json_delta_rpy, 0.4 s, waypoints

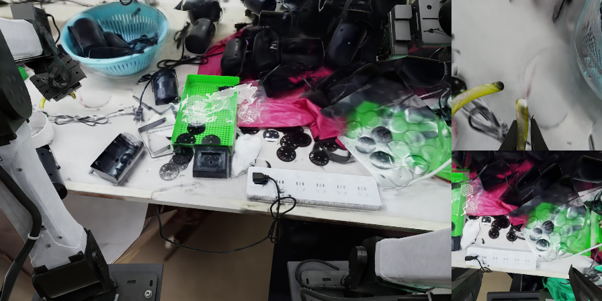R 275 -281 301, 46 -2 -89, -2 -100 1, 92. L 465 398 63, 46 19 -87, 64 -75 17, 12. Camera -91 9 565, 59 -1 -81, -1 -100 0

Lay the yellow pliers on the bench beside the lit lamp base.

{"right": {"position": {"x": 0.0, "y": 0.0, "z": 0.2}}, "left": {"position": {"x": -39.7, "y": -7.3, "z": 37.8}, "rotation": {"roll": 1.6, "pitch": -3.1, "yaw": 23.3}, "grip": 0.00}}
